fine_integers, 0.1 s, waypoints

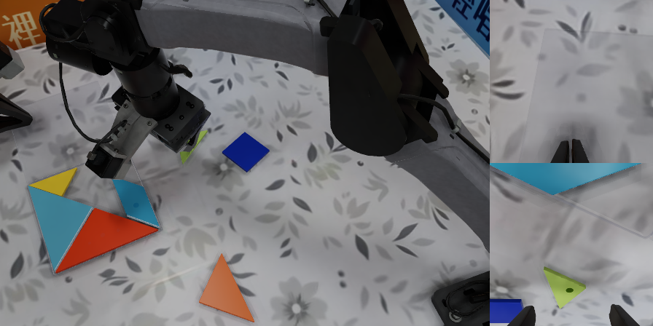R 345 26 46, 12 -13 -98, 85 53 3, 59. L 464 226 18, 11 -72 -68, -98 -18 3, 4. Camera -77 72 608, 51 -19 -84, -33 -94 1
34477,2599,4575,14483,25885,-855,5941,46379,22602,1844,19110,-15740,8095,444

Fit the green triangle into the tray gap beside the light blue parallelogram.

34984,1148,5351,17660,22955,-966,6024,46404,22633,1839,19125,-15828,8252,462
